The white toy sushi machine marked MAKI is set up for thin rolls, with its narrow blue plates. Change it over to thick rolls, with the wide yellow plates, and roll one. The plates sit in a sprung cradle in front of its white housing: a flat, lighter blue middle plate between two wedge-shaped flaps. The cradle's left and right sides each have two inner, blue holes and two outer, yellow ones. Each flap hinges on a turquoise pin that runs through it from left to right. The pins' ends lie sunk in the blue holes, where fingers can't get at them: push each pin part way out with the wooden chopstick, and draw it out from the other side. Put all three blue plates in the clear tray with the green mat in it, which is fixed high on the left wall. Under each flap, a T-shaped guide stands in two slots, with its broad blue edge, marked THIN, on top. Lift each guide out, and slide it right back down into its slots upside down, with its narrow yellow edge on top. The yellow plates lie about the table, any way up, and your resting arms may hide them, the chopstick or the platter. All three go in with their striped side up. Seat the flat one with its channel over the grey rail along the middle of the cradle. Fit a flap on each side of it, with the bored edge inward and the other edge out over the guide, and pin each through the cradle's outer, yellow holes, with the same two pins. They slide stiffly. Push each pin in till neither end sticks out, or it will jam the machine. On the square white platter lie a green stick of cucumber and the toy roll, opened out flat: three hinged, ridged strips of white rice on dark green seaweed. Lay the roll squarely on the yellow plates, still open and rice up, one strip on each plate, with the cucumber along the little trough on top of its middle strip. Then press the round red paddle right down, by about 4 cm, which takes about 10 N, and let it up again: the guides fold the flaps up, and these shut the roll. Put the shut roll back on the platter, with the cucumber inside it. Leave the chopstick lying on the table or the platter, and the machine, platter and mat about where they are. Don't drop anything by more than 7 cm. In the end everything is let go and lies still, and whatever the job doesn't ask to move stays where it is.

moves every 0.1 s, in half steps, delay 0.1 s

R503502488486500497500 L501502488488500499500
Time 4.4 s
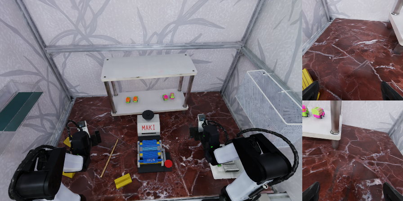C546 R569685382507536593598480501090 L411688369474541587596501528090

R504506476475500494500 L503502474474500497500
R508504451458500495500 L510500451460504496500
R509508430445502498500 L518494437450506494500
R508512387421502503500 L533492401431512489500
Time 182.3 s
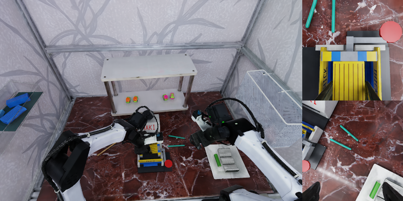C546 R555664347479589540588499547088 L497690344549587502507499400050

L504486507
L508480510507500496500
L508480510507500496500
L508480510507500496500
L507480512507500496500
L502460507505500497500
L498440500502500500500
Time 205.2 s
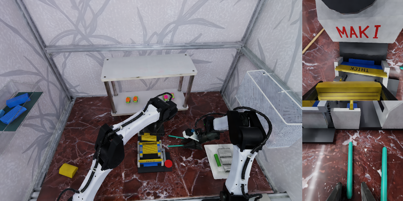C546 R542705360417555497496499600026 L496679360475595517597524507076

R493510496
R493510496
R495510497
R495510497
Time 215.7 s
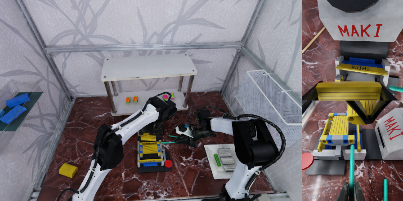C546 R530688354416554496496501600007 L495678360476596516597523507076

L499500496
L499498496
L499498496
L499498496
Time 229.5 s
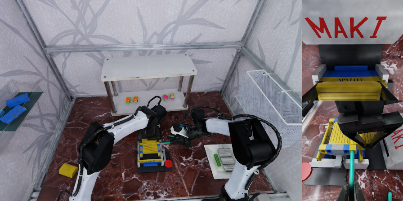C546 R524688354416553493494503600007 L497690359499599517600500507076

R489498501
R489498503504504499494
R487498503
R487498503
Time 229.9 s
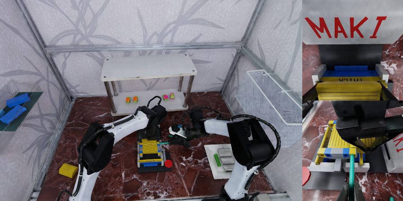C546 R521688353415553493494503600007 L497690359499599517600500507076

R487496503
R487496503
R487496503
R489496503
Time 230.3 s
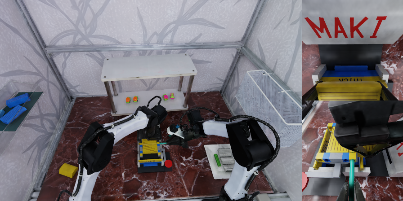C546 R519688353415552494494503600007 L497690359499599517600500507076

R489498503
R489498503
R489498503
R487498503
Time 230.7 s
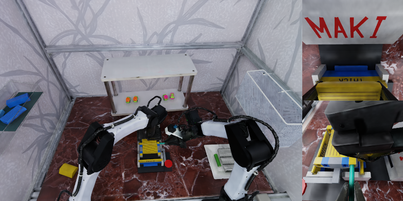C546 R517688353415552494494503600007 L497690359499599517600500507076

R487498503
R487498503
R487498501
R487500501
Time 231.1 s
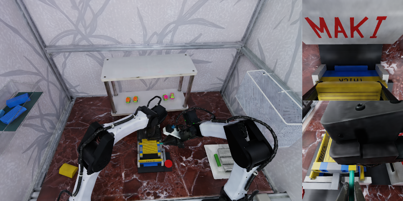C546 R514688353415553494495503600007 L497690359499599517600500507076

R485500500505500497494
R489500501
R496500501
hold
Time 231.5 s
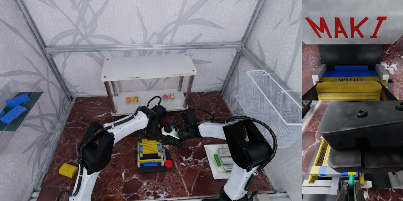C546 R513688353415553494495502600007 L497690359499599517600500507076

hold
R498500501503500497514
R498500501503500497514
R500500500501500496511
R503498505
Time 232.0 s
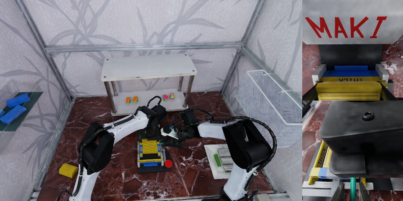C546 R512688352416553494494502600019 L497690359499599517600500507076

R504496507
R504494507
R512498509504502501500
R518502509
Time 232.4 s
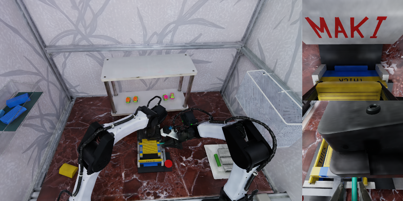C546 R512689352417555493494503600019 L497690359499599517600500507076

R521504507506500501500
R518504502506498501500
R516506496
R516508494
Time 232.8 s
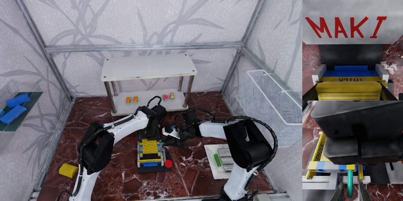C546 R514689353417555496496501600019 L497690359499599517600500507076

R518510492500498502500
R520512493
R513512489
R507508487
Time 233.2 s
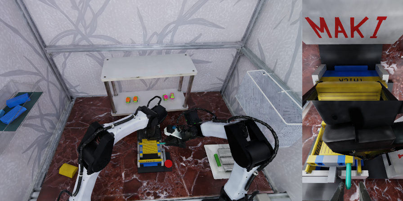C546 R517690354417556497496500600019 L497690359499599517600500507076

R503508486
R502506486
R501506488
R501506488
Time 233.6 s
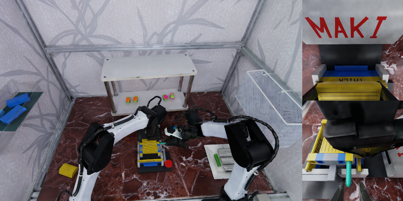C546 R517690354417556497496500600019 L497690359499599517600500507076

R501504490
R500504492
R499502496
hold
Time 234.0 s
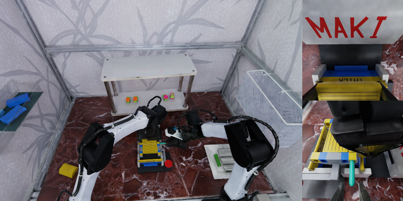C546 R518690353416555496495500600019 L497690359499599517600500507076

hold
hold
R500504500
R500504500
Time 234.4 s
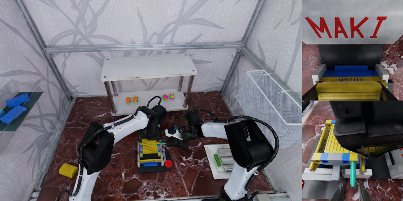C546 R517690353416554495494500600019 L497690359499599517600500507076

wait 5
R503502503
R506502508
R505502505
R503498505
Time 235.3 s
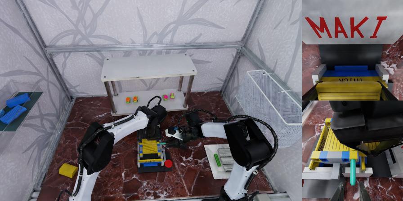C546 R518691353416554495495501600019 L497690359499599517600500507076

R499494506
R499492506
R499492506
R499492506
R499492506
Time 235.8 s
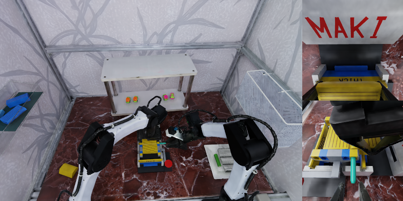C546 R518692353416555494495502600019 L497690359499599517600500507076

R499494506
R499496504
hold
hold
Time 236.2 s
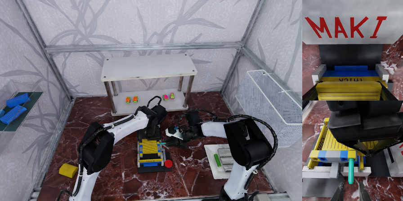C546 R518691353416554495495501600019 L497690359499599517600500507076

hold
R500500500500502500487
R500500500500502500487
R500500500500502500494
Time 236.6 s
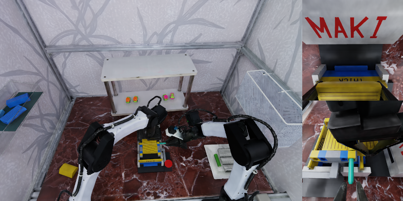C546 R518691353416554495495501600009 L497690359499599517600500507076

hold
hold
hold
R494500500
R487498501
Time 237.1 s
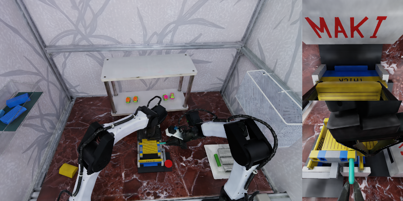C546 R518691354416554495495501600005 L497690359499599517600500507076

R485498502
R483498504
R476498504
R476498504506500501500
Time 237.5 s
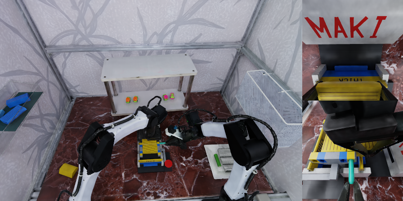C546 R518691353416554495497504600004 L497690359499599517600500507076

R474498504506500501500
R474498504506500501500
R476498504506500500500
R476498504506500500500
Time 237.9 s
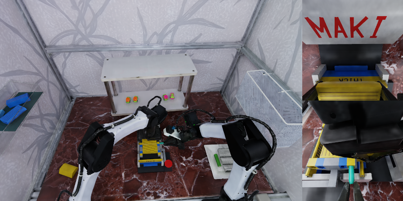C546 R515691353416553495497504600004 L497690359499599517600500507076

R474498506506500500500
R476498506506498500500
R476498506508498500500
R474498506508498500500
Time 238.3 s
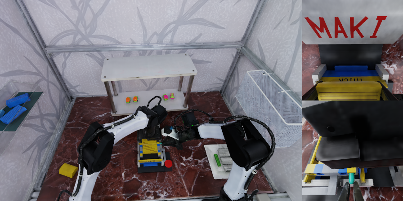C546 R513691353416554495497504600004 L497690359499599517600500507076

R474500504506498500500
R480498505506498501500
R484498506
R486498505506498501500
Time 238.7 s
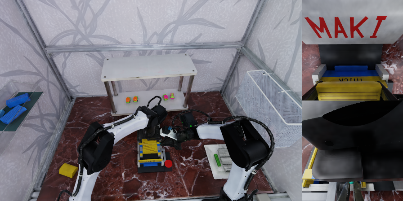C546 R511691353416554496497503600004 L497690359499599517600500507076

R486498505506498501500
R488498505506498501500
R490500506506498501500
R492498506
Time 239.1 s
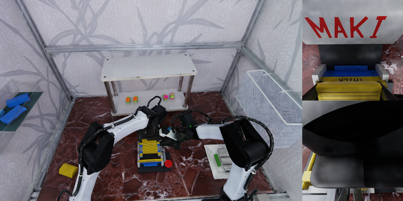C546 R510691353416554496496502600004 L497690359499599517600500507076

R495498505
R495498505
R495498505504500501522
R495498505504500501522
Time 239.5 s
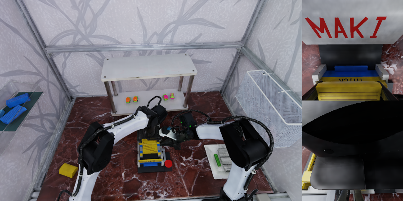C546 R510691353416554496496502600008 L497690359499599517600500507076

R495498503502500500513
R496500493
R496500493
R496500493
R508500492
R517502490498496501500
R524502487498494500500
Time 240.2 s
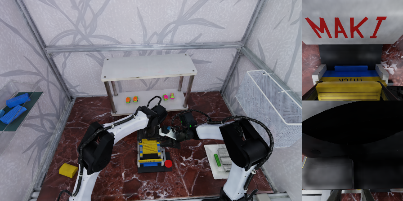C546 R510691354416554498497499600025 L497690359499599517600500507076

R530502487496494499500
R527504484492496498500
R530502489492498498500
R529500491492500500500
